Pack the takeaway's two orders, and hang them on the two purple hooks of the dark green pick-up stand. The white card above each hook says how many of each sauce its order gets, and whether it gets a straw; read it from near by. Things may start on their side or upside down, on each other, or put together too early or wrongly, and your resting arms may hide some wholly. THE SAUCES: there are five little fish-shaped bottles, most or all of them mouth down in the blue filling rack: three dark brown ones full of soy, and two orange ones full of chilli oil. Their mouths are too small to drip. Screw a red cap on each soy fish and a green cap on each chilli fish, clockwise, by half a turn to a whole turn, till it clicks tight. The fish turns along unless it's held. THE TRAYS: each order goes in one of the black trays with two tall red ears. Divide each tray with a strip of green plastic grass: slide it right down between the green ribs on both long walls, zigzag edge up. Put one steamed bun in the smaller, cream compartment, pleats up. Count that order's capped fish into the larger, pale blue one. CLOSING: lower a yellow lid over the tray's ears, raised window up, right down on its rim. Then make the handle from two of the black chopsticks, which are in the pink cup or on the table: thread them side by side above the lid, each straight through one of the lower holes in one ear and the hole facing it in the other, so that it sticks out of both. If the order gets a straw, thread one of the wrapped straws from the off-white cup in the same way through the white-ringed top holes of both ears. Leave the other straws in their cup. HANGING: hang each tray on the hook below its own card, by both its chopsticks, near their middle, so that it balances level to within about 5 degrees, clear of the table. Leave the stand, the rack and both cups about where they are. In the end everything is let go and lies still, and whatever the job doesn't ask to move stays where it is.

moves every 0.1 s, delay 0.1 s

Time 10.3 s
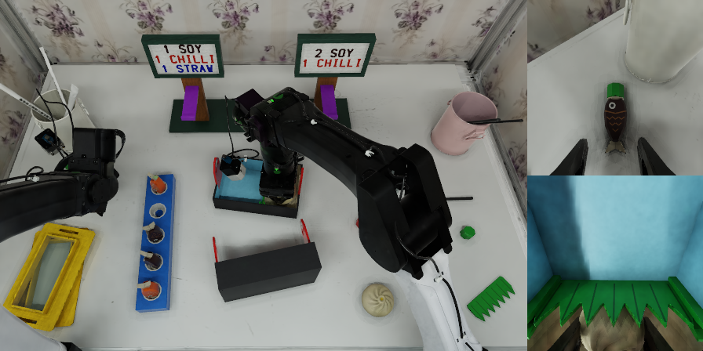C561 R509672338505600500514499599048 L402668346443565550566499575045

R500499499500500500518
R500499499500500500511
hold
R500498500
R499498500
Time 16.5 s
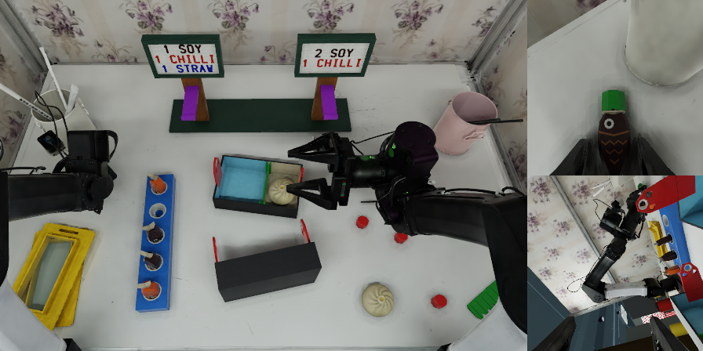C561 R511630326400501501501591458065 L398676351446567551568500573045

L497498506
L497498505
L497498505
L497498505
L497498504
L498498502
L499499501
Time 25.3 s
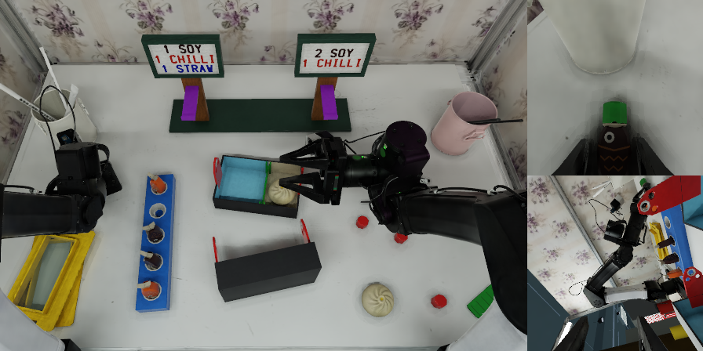C561 R507631327400501501501591458042 L406676352468565569591499542044

hold
hold
L501501499499500500495
L500501499499500500495
L500501499499500500490
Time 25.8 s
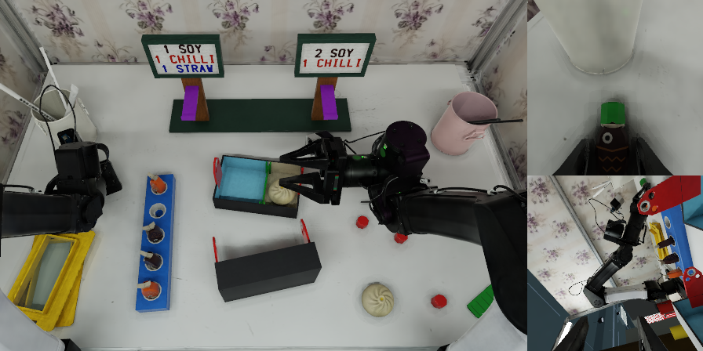C561 R507631327400501501501591458042 L406676353469565569591499541040

L500501498499500501490
L500501498499500501490
L499500498500499501490
L499500498500499500490
L499501498500499500490
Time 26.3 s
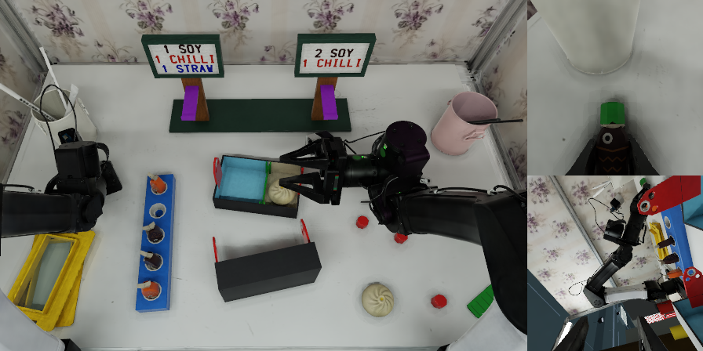C561 R507631327400501501501591458042 L406676353470565569591499541027

L499500498500499500495
L499501498500499500495
L500490498500499500495
L500480498499500500505
L514462490497509501500
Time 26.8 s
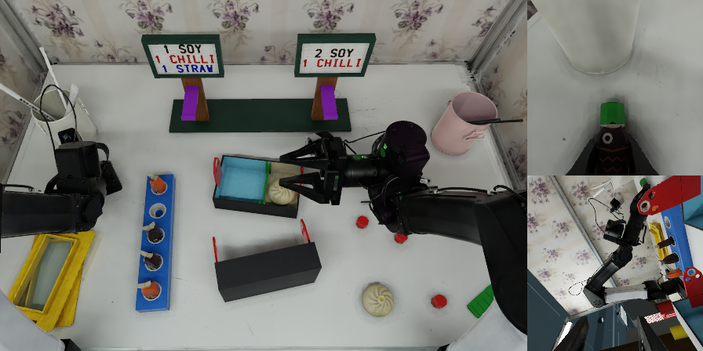C561 R507631327400501501501591458042 L406676352469567568591500541027

L527444486496518501500
L547431480496532501500
L562431473494543501500
L572439465492549502500
L575445460491552502500
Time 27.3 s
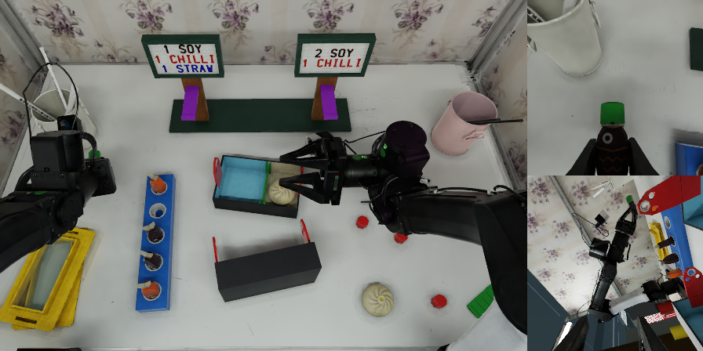C561 R507631327400501501501591458042 L420652342491570571600505508027

L577450459492554502500
L578451460493556501500
L584458466496559499500
L588464471498562498500
L595475481502565495500
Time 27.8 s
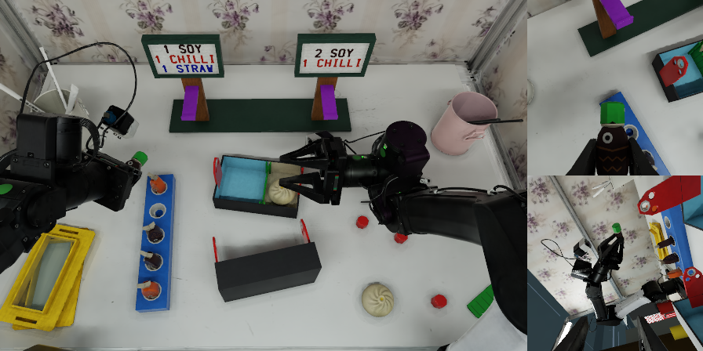C561 R507631327400501501501591458042 L449635328533576556583505444027

L599484489505568492500
L600489495509567488500
L600486498512566484500
L581480499514554482500
L563477499514542482500
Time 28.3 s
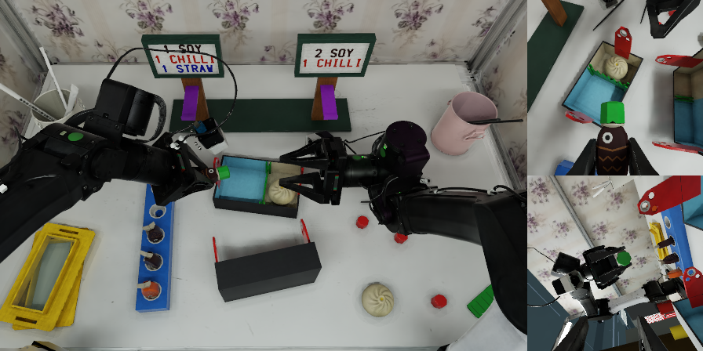C561 R507631327400501501501591458042 L483637327568572514520501402027

L537477496511526485500
L523477498508516488500
L514479499506510490500
L512481501505507492500
L510483500504505493500
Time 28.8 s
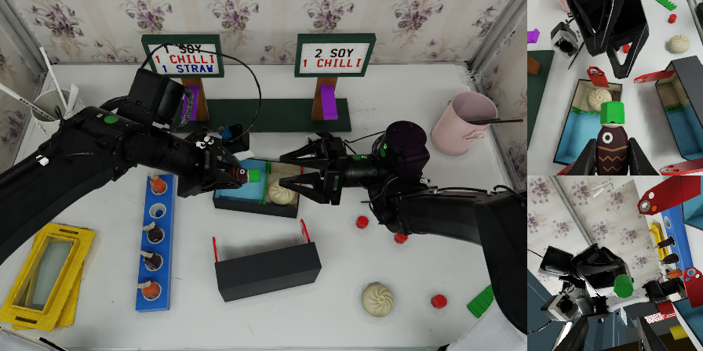C561 R507631327400501501501591458042 L490635325575566505501506400028

L510484501503504493500
L508486502502503494500
L506490502502502495500
L503495501502501497500
hold
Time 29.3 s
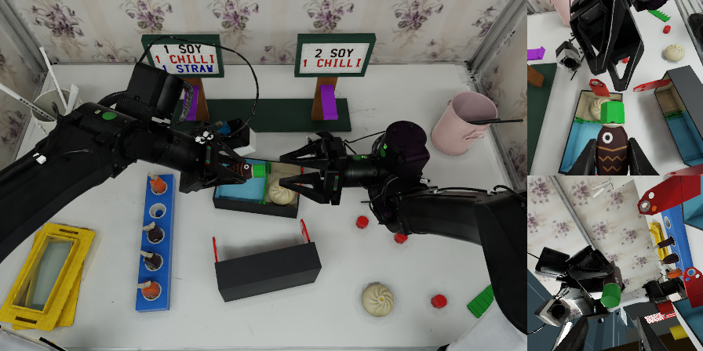C561 R507631327400501501501591458042 L492631326579561504498509400028

hold
L499502499
L499503499
L499503498
L498503498
L498503499
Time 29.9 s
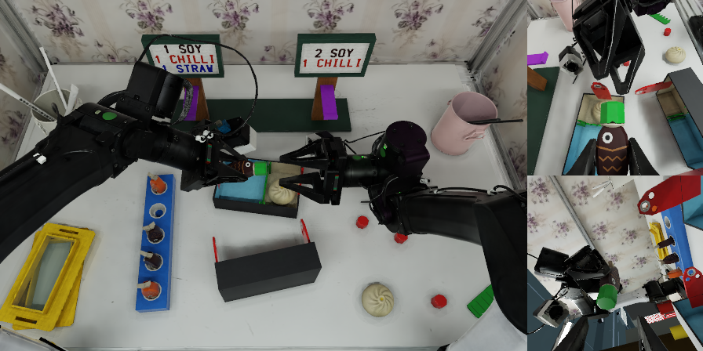C561 R507631327400501501501591458042 L492631326579561504498509400028

hold
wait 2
R494498500
R488497500500500499500
R484496500
R482496500
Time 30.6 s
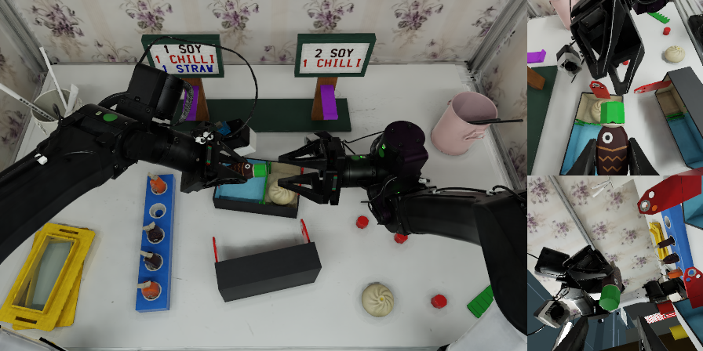C561 R505630326400502500501591458042 L492632326579561504498509400028

R484496501
R487497502
R488497503
R488498503
R487499503
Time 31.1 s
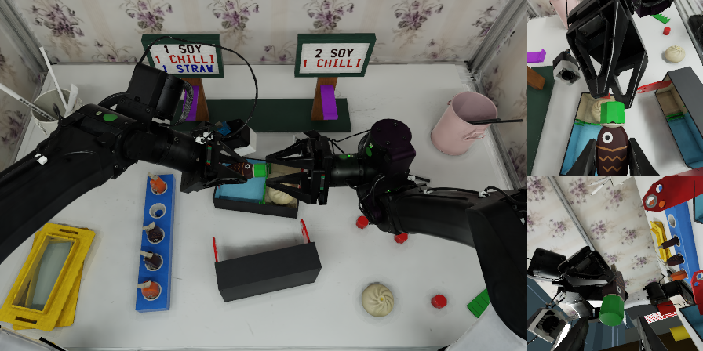C561 R501629326400502500502591459042 L492632326579561504498509400028

R489501502
R492501503
R495501502
R496501502
R496501502
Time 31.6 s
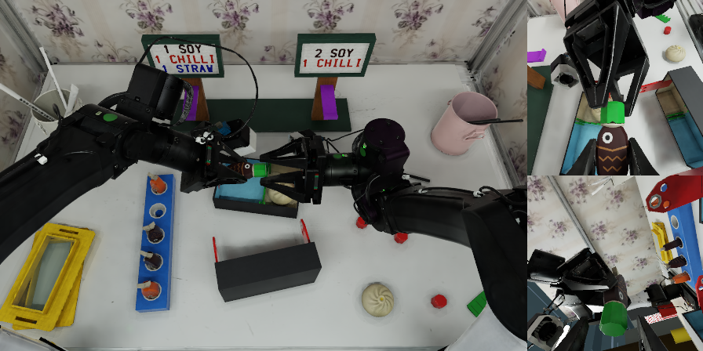C561 R499629326400502501502591459042 L492632326579561504498509400028

R496501502
R496501501
R498500501
hold
hold
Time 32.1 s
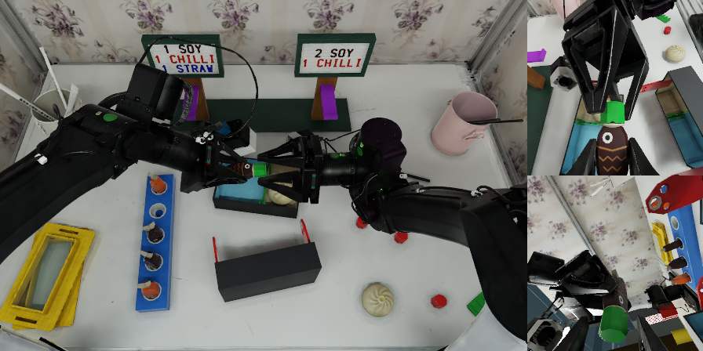C561 R498630327400502501502591458042 L492632326579561504498509400028

hold
R500500500500500499492
R500500500500500499492
R500500500500500500484
R500498499501500500484
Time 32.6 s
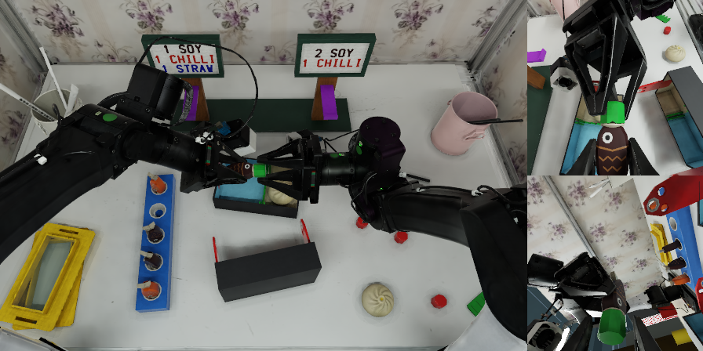C561 R498630327400503501503590457029 L492632326579561504498509400028

R500498499501500500484
R500498499501500500485
R500498499501500500486
R501498499500500500492
R501498499500500500492
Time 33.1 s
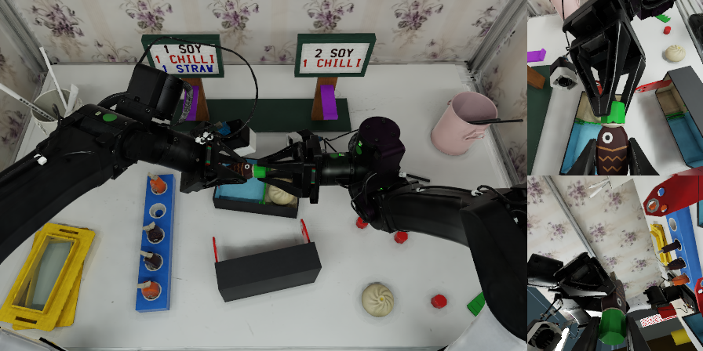C561 R498630327400503501503591458022 L492632326579561504498509400028

R500498499500500500492
R500498499
R501498499
R501498499
R500498499
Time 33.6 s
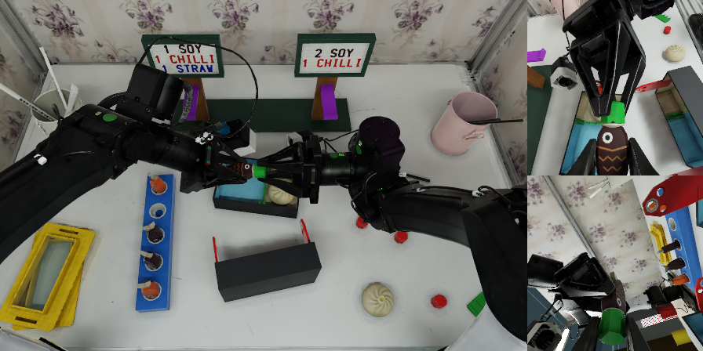C561 R498630327400504501503590457022 L492632326579561504498509400028

R500498499
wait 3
R500499499512500501490
R501499499523500501490
R501499500544499501490
R501499500560499501490
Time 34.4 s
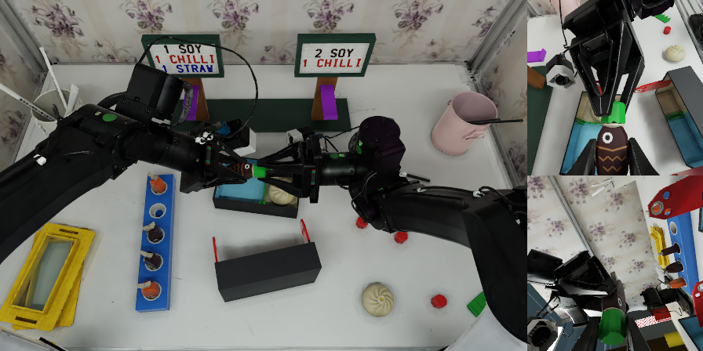C561 R498630327400503502503596472022 L492632326579561504498509400028

R502499500572499501490
R502499500577499501490
R502500500579499501490
R502500500580499501490
R502501501580499501490
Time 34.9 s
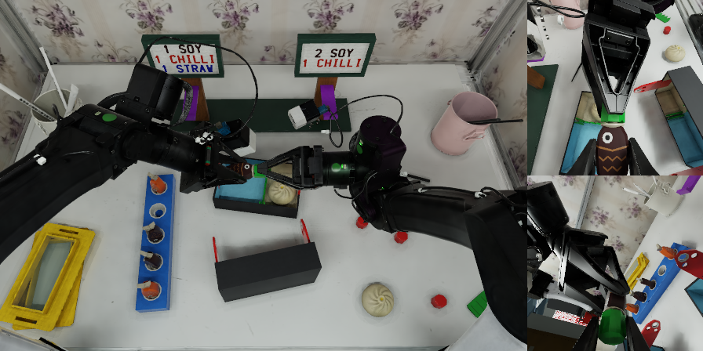C561 R498630326400502502503582558022 L492632326579561504498509400028

R502501501580499501490
R502501501580499501490
R503501501580499501490
R503501501580499501490
R503501501581499501490
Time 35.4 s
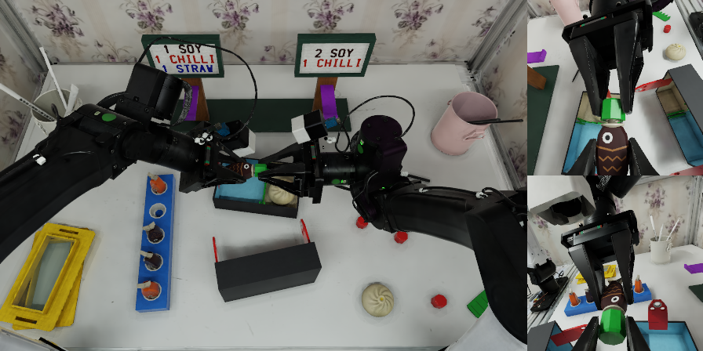C561 R499630326400501501501500600022 L491632326579561504497511401028

R503501502582500502490
R503501502582500502490
R502501502582500502490
R502501501582500501490
R503501501574500501490
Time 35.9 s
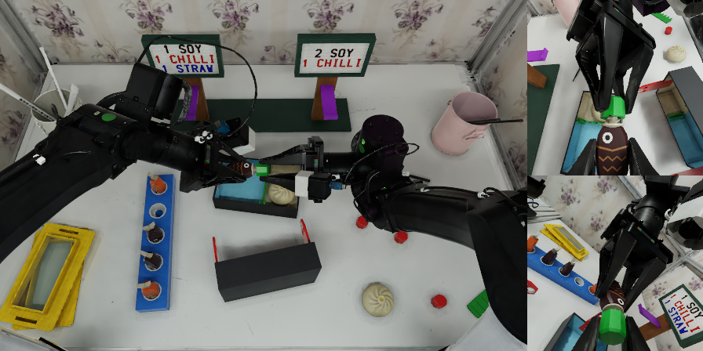C561 R499630326400500499499417556022 L491632326579561505499509400028

R504501501567500501490
R508501501548500501490
R511501501531500501490
R511501501517500501490
R510501500508500500490
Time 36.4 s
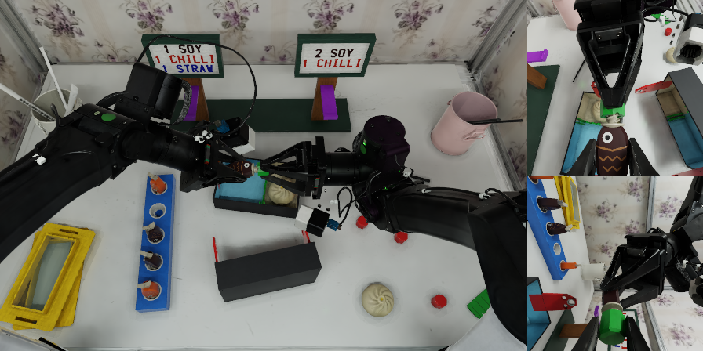C561 R500630326400501499499400500022 L492631326579561504499509400028

R508502500503500500490
R507502501
R505504501
R504505500
R504506501497500499490
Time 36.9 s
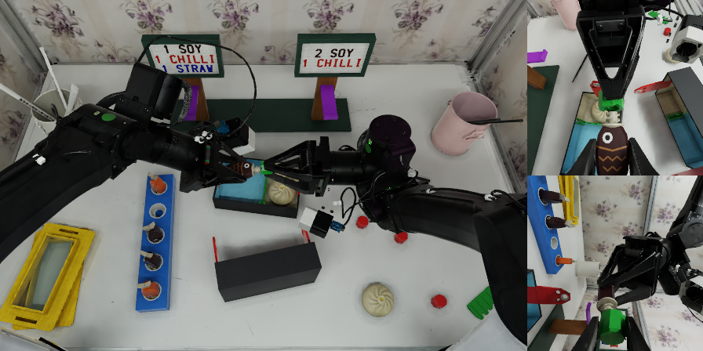C561 R501629326400500499500400494022 L492631326579561504498509400028

R504506501497500499490
R504506500496500499490
R503506500496500499490
R501506500496500499490
R500504500497500499490
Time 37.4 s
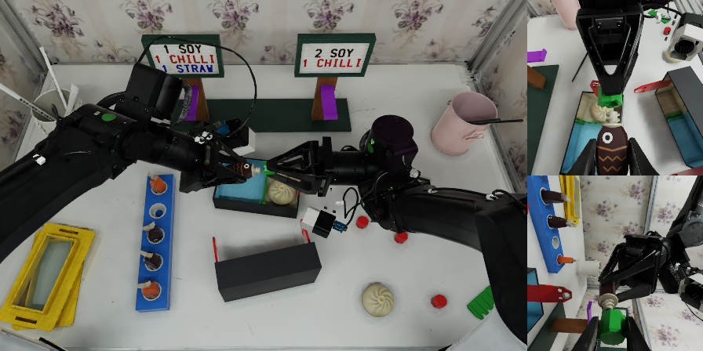C561 R502630327400500499500400495022 L492632326579561504498509400028

R500504500
R500503500
R500502500
hold
hold
